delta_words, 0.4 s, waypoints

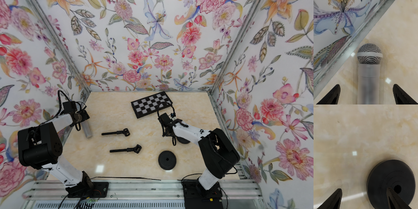R 126 748 379, 26 87 41, 96 -23 -13, 63. L -555 728 471, -37 79 50, 81 1 59, 81. Camera 796, 0 77 64, 100 0 0

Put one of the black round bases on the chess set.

R right 29 up 5 near 3 tipaway 1 ccw 1 tipleft 1 close 1 L left 1 up 1 close 1
